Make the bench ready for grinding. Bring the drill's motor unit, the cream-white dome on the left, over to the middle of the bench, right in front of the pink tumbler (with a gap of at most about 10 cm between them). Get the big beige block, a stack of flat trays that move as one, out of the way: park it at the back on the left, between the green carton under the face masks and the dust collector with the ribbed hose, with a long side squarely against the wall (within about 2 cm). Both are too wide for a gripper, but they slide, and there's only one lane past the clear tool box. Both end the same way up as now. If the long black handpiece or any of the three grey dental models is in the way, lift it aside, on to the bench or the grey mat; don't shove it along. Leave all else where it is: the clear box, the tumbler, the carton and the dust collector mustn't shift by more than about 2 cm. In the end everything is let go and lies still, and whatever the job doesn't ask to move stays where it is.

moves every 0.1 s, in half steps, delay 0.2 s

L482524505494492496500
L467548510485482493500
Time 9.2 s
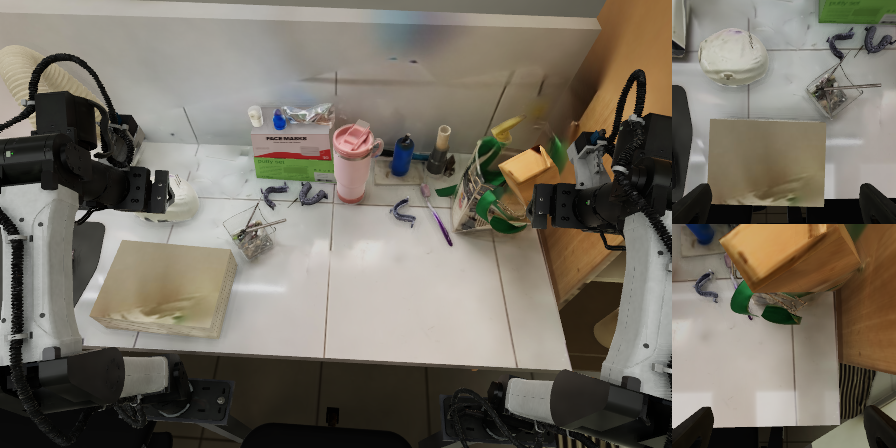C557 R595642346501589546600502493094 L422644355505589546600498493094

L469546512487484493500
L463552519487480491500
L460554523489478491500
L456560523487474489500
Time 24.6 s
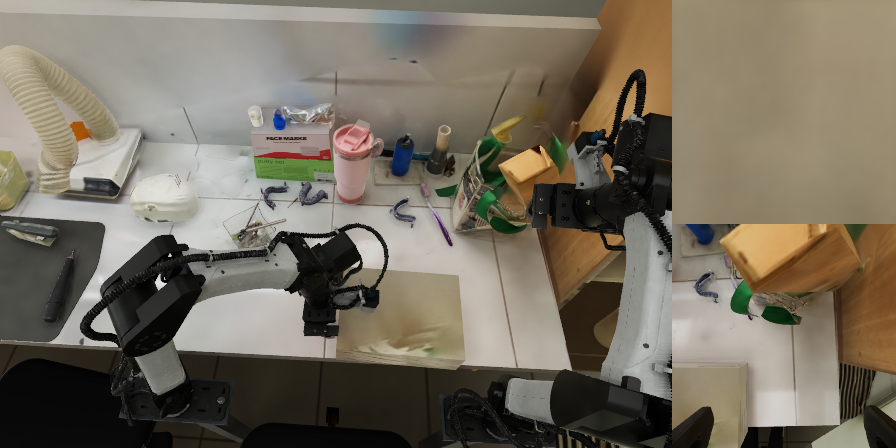C557 R595642346501589546600502493094 L502713326525597496492498400094

L560494504501494492500
L558494504501494492500
L560492504501496492500
L558494504501496492500
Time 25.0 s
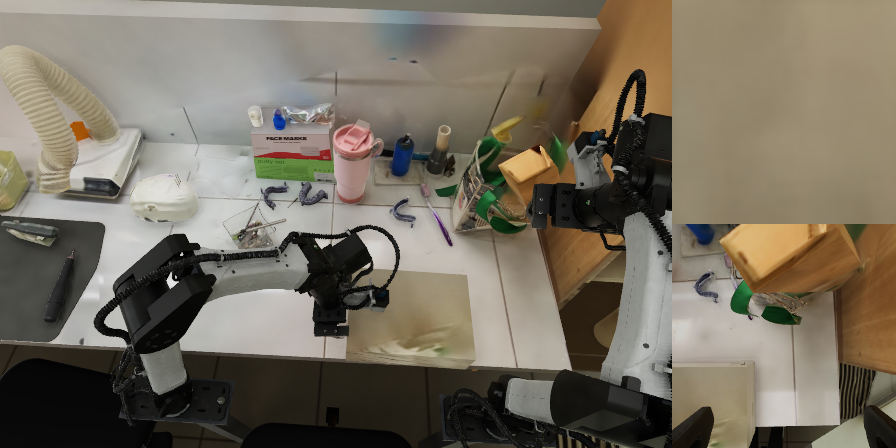C557 R595642346501589546600502493094 L505713326525597497493499400094

L556494502501496492500
L548496503501496492500
L542496501499496492500
L540496503499496492500
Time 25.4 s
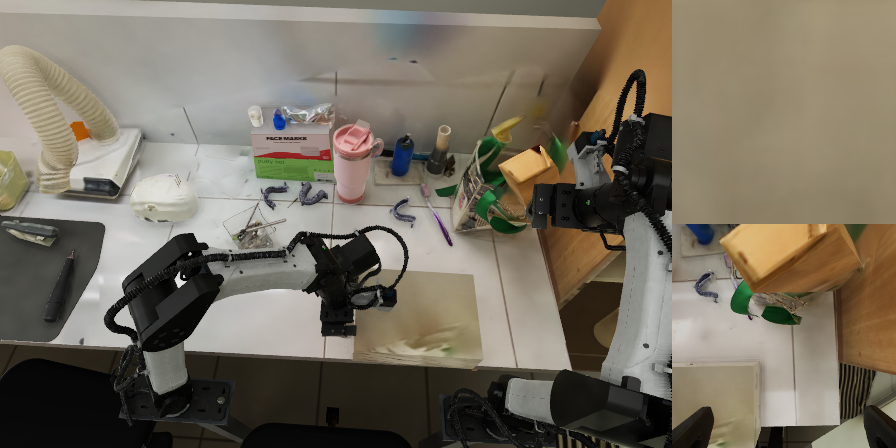C557 R595642346501589546600502493094 L509712326525597498493499400094

L540496503499496492500
L540496503499496492500
L538496501499496492500
L534496502499498492500
L524494502501498492500
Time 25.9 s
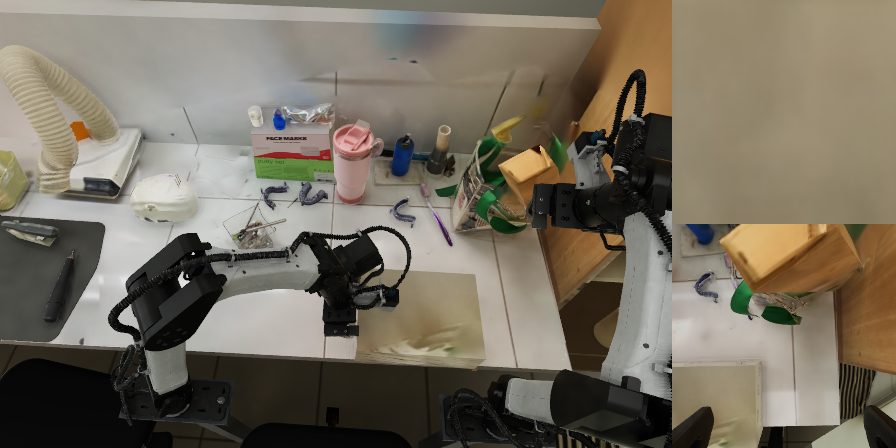C557 R595642346501589546600502493094 L510712326525597498494499400094

L516496503502500494500
L512496501
L508498501
L506498502
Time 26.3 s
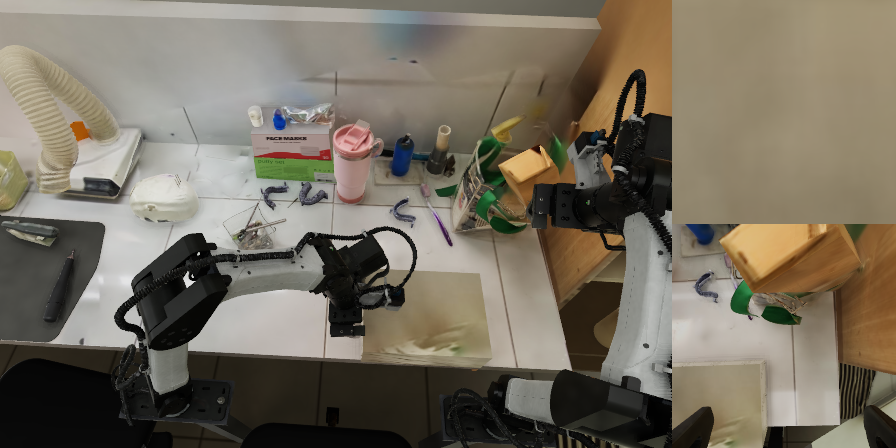C557 R595642346501589546600502493094 L513712326527596498495500400094

L504498502
hold
hold
hold
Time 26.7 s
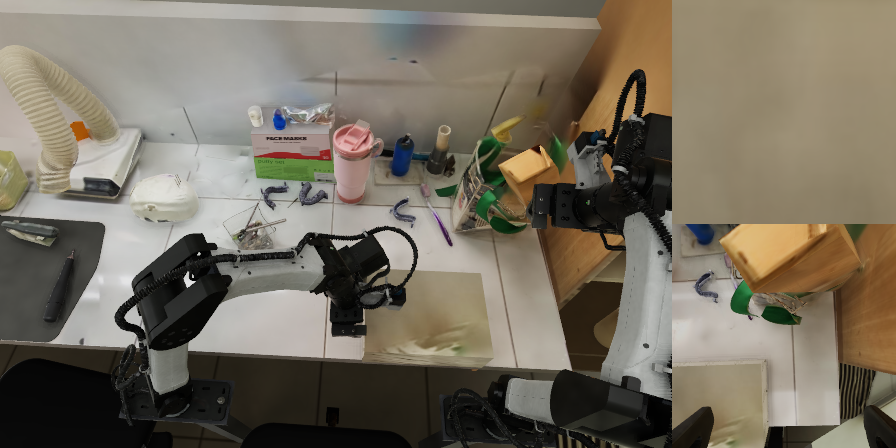C557 R595642346501589546600502493094 L514712327528596499495500400094

hold
L475476512500496500500
L450454524500492502500
L421426546500482506500
L394402562501472510500
L376392567499468516500
L366398560497468520500
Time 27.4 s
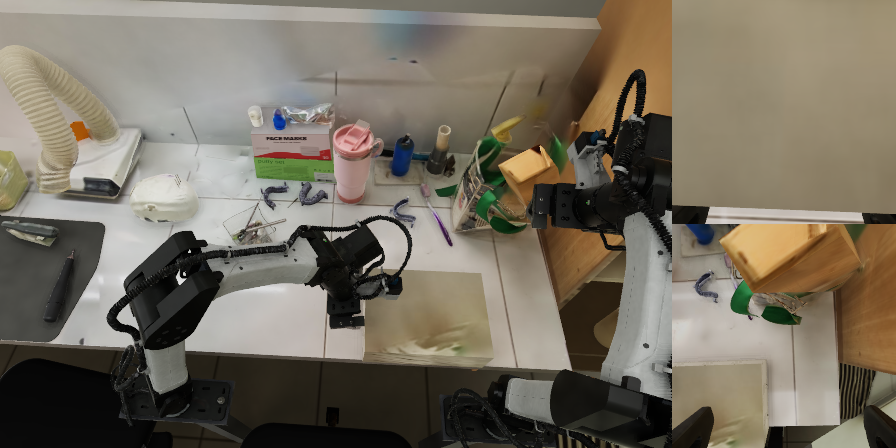C557 R595642346501589546600502493094 L512707332531595501501501400094

L367426543496472524500
L370446531494476526500
L377458523494478526500
L400468509496486524500
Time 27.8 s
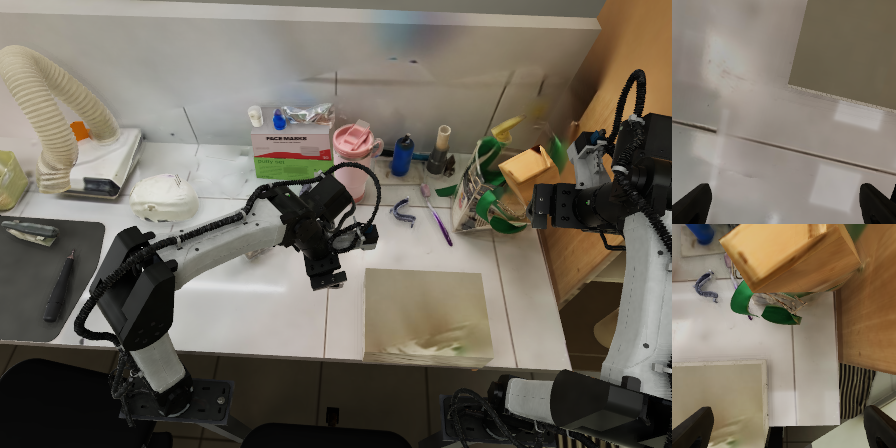C557 R595642346501589546600502493094 L500692347531595509520503402094

L401468511498486522500
L397468515497486520500
L388464528499482520500
L401466519499486518500
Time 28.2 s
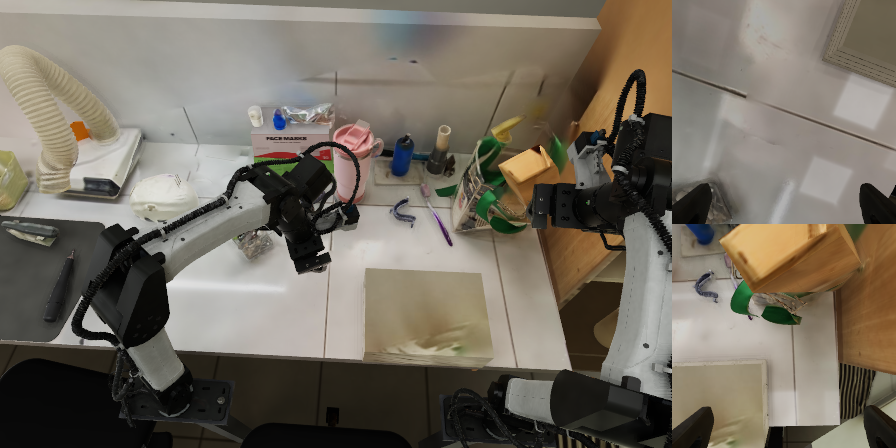C557 R595642346501589546600502493094 L490688354525596511531502405094

L405472515499486518500
L403480515497486518500
L393482524497482518500
L405486517497486518500
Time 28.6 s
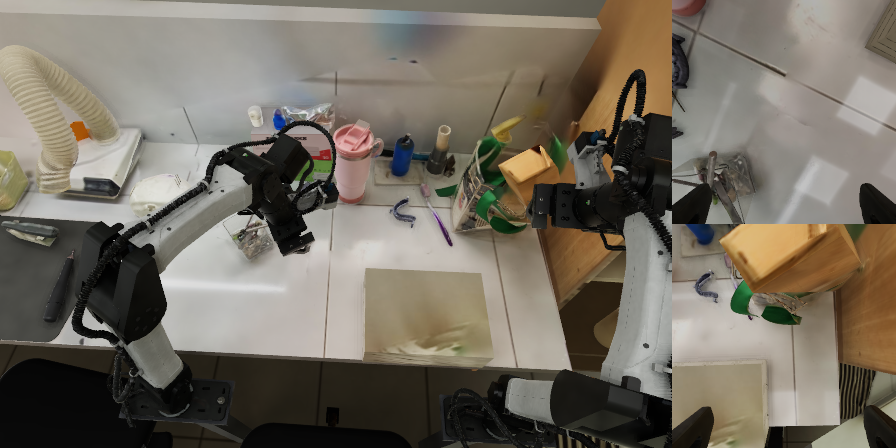C557 R595642346501589546600502493094 L482684362523596515540505408094

L409492514495486518500
L409502514493486519500
L399506523493482519500
L409512514491486519500
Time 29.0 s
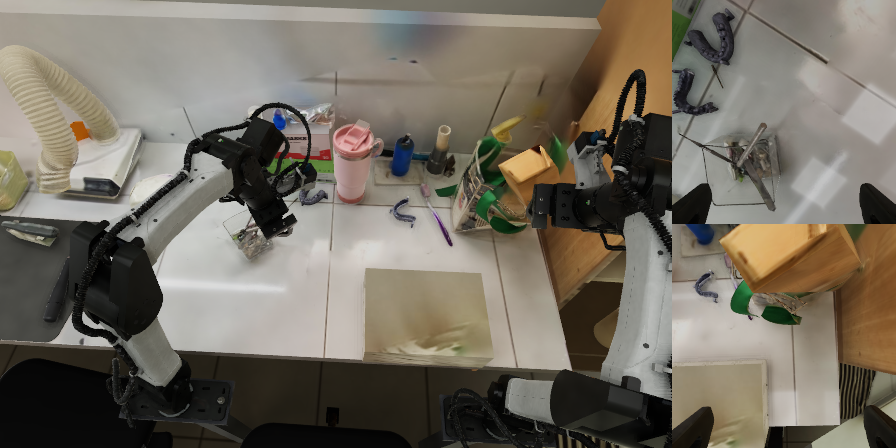C557 R595642346501589546600502493094 L471681371520596521550509414094

L411516514489486519500
L413516516489486517500
L408514525489482517500
L415514514489484517500
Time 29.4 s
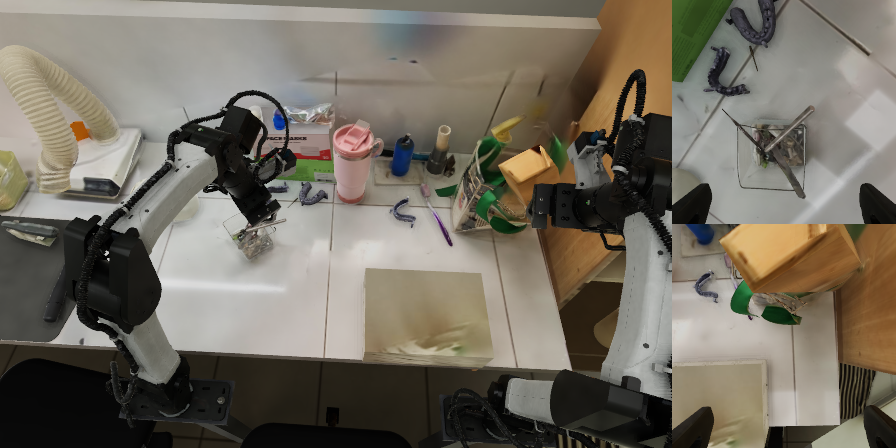C557 R595642346501589546600502493094 L462681378516596524557511419094

L417514512489486515500
L417516512489486515500
L407514523491482515500
L419516512489484513500
